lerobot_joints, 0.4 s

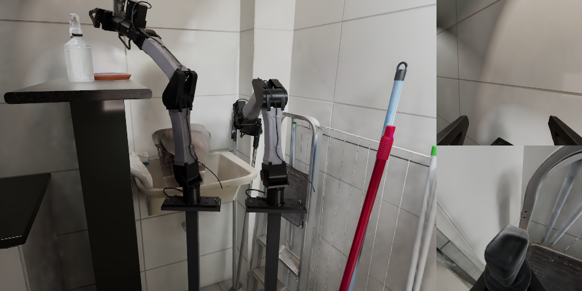R joints 18 99 61 8 48 27, 468 -126 169, 77 -53 -35, -58 -81 -5, 28. L joints 58 95 135 -18 0 0, 228 509 670, 50 78 37, 85 -53 -1, 92. Camera -948 10 476, 96 4 -26, 5 -100 0
{"right_j1.pos": 17.9, "right_j2.pos": 99.1, "right_j3.pos": 61.1, "right_j4.pos": 7.9, "right_j5.pos": 48.1, "right_j6.pos": 26.6, "right_grip.pos": 30, "left_j1.pos": 57.8, "left_j2.pos": 95.2, "left_j3.pos": 135.5, "left_j4.pos": -17.6, "left_j5.pos": -0.3, "left_j6.pos": -0.1, "left_grip.pos": 99}

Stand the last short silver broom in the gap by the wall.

{"right_j1.pos": 18.0, "right_j2.pos": 98.3, "right_j3.pos": 61.8, "right_j4.pos": 8.4, "right_j5.pos": 49.1, "right_j6.pos": 24.5, "right_grip.pos": 0, "left_j1.pos": 57.8, "left_j2.pos": 95.2, "left_j3.pos": 135.5, "left_j4.pos": -17.6, "left_j5.pos": -0.3, "left_j6.pos": -0.1, "left_grip.pos": 100}
